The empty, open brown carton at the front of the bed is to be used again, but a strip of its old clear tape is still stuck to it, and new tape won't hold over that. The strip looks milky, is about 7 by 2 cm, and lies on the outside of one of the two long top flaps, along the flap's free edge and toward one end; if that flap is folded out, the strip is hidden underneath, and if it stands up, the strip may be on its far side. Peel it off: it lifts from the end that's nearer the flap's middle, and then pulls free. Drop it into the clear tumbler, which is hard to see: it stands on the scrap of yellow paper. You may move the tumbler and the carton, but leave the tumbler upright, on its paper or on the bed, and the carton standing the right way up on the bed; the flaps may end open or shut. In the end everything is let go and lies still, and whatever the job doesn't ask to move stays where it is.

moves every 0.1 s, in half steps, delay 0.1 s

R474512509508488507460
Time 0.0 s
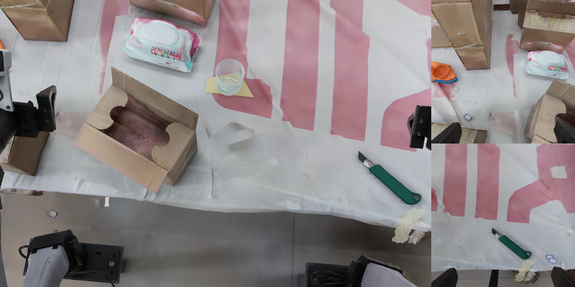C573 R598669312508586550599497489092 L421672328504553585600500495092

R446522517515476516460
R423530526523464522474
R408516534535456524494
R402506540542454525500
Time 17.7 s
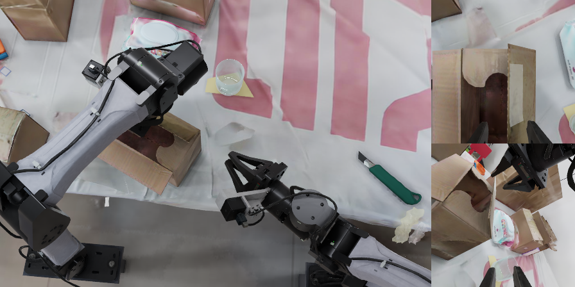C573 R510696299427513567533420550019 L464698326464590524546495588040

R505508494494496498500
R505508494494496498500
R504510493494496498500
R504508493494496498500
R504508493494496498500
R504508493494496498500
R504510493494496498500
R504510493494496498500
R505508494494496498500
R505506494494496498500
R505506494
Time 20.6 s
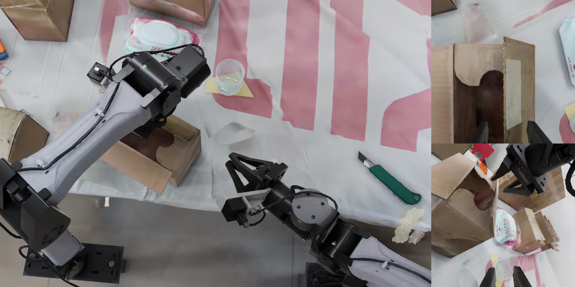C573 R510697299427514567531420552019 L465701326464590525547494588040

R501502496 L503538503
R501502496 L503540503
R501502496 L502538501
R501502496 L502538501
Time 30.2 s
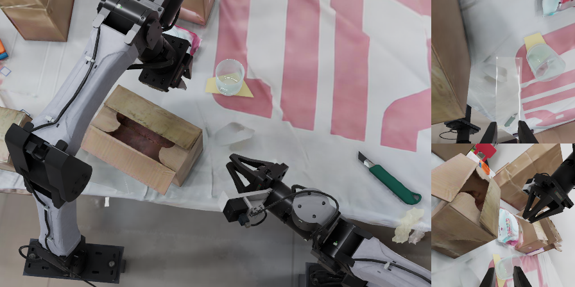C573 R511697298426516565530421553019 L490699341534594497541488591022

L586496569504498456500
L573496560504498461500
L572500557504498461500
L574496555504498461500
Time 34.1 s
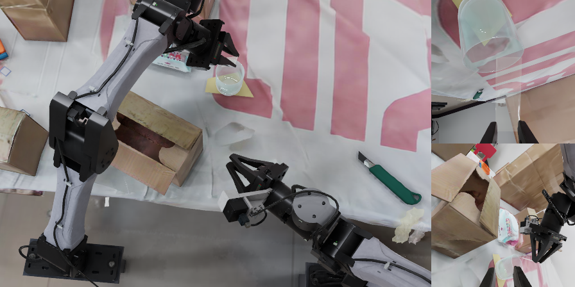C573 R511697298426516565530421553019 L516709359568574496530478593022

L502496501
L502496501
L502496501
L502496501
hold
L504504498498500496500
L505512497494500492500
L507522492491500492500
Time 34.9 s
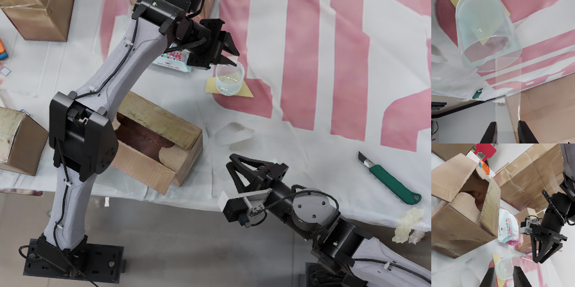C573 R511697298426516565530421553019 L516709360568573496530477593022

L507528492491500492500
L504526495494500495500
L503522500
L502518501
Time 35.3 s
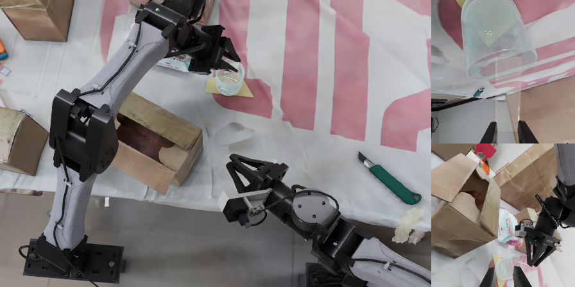C573 R511697298426516565530421553019 L517713358570571492530481594022

L500514503
L499518502
L497518500
L498524499
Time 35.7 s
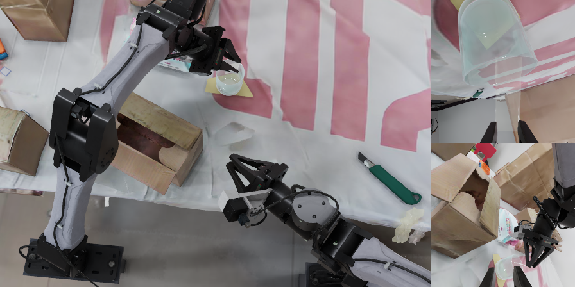C573 R511697298426516565530421553019 L518715359571570493529480593022

L498524499
L497514500
L497510500
L498506499
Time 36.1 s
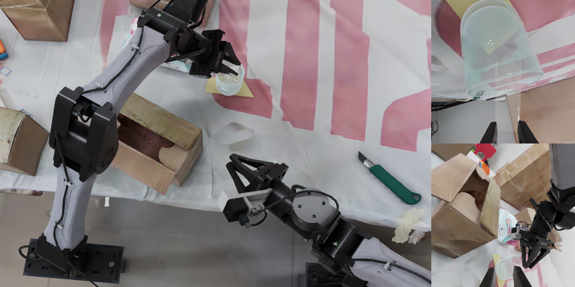C573 R511697298426516565530421553019 L518717358571570493529480594022

L498506499
L497506497
L497506497
L497506497
L497506497
L497506497
L497506497
L497506497
L497506497
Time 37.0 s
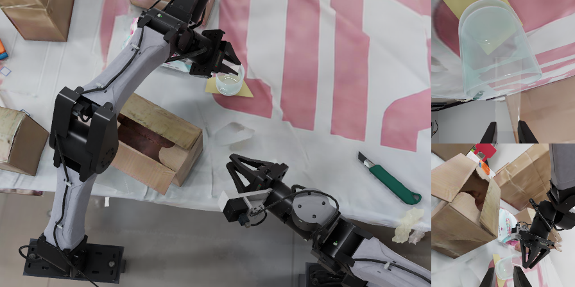C573 R511697298426516565530421553019 L518718359571570493529480594022

hold
hold
hold
hold
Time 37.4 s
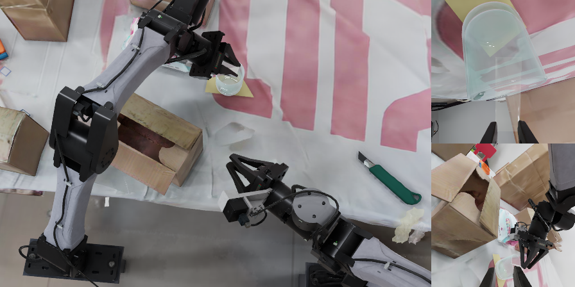C573 R511697298426516565530421553019 L517719358571570492529481594022

L500498500501500498527
L500496500501500498527
L500496500501500498515
L500492500
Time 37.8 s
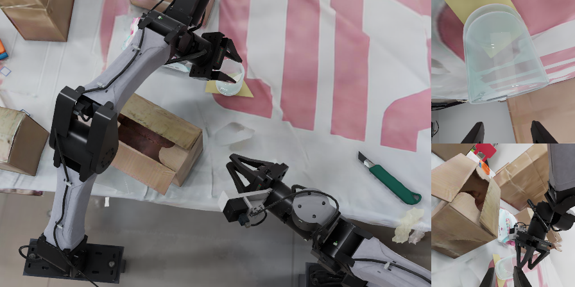C573 R511697298426516565530421553019 L517719358571570492530481594048

L500492500
L500492500
L500490500
L500490500
L489462501
L480436502
L473408501
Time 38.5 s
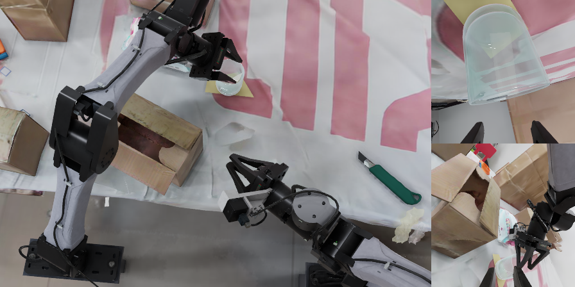C573 R511697298426516565530421553019 L517719358571570492530481594048

L465386504
L458384503
L453392494
L462426489
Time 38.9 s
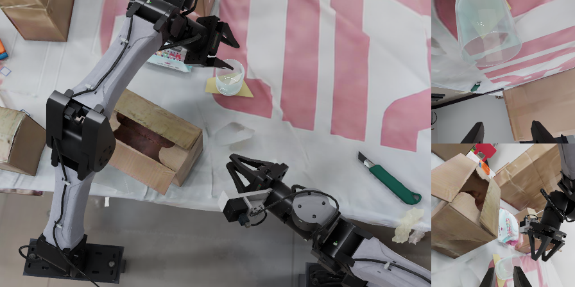C573 R511697298426516565530421553019 L515705360572569494528479594048

L473466485495504503500
L482500484492504506500
L486508488493504505500
L488500495
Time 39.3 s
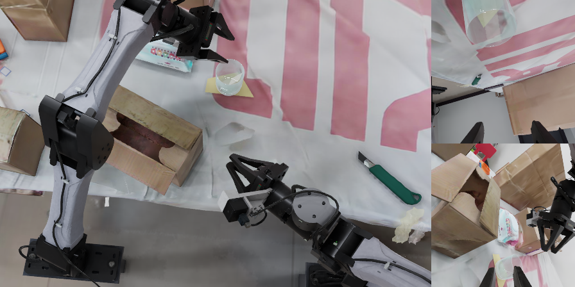C573 R511697298426516565530421553019 L512699359572569492528481594048

L490490499
L490490499
L492488501
L492490501
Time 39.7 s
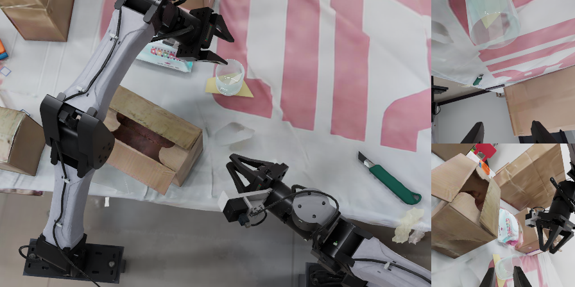C573 R511697298426516565530421553019 L512699359572569492529481594048

L492490501
L492490501
L492490501
L492492501
L493496502
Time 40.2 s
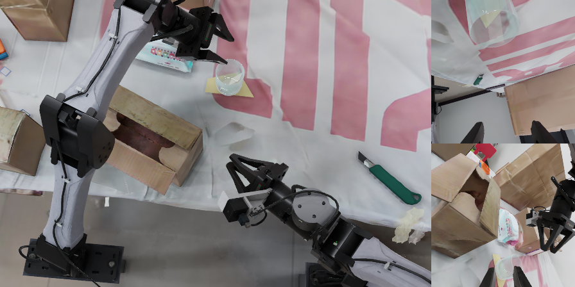C573 R511697298426516565530421553019 L512698359572569492529480594048

L494498500
L496498502
L496498502
L496498502
L496498502
L496498502
L496498502
L496498502
L496498502
L496498502
L496498502
L496498502
L496498502
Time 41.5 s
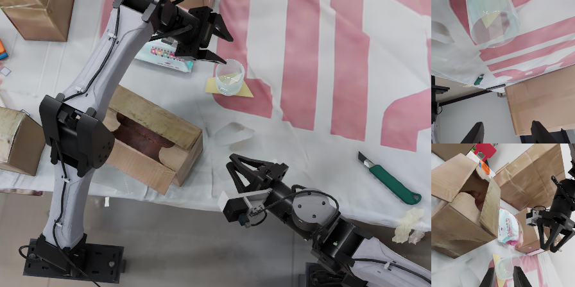C573 R511697298426516565530421553019 L511698359571569492530480593048

hold
hold
hold
hold
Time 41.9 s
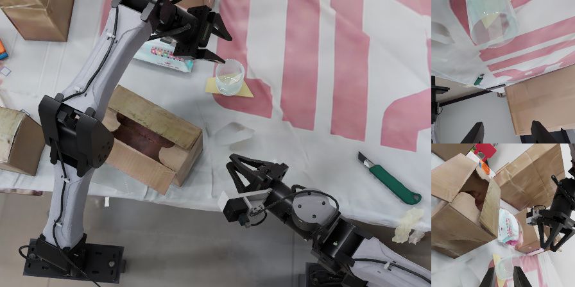C573 R511697298426516565530421553019 L511697359571569492530480593048

hold
hold
hold
hold
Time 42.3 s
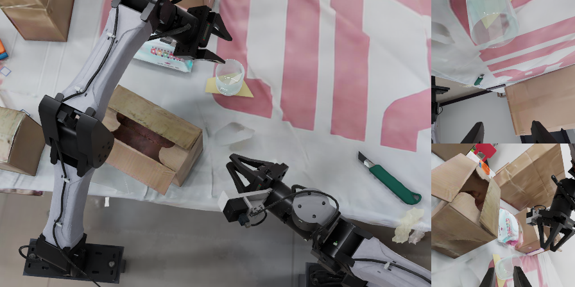C573 R511697298426516565530421553019 L511698359571569492530480593048

done
